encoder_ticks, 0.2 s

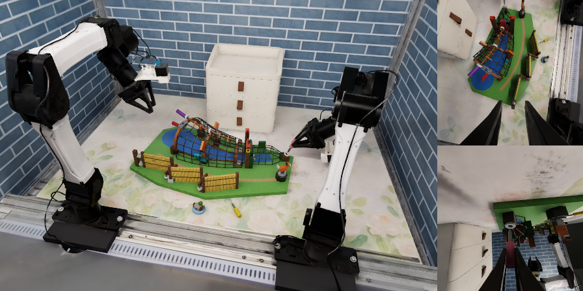R joints -11 120 85 -67 -48 81, 369 -250 90, 2 76 -65, -99 10 8, 12. L joints -7 83 86 -84 29 72, 251 196 249, 7 -49 -87, -99 -16 1, 37. Camera -467 -153 704, 77 15 -62, 20 -98 0
1927,3410,3017,1287,1498,2966,12,1965,2996,3028,1088,2373,2866,37

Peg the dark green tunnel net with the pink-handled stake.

1931,3412,3009,1299,1501,2972,0,1965,2996,3028,1088,2373,2866,37
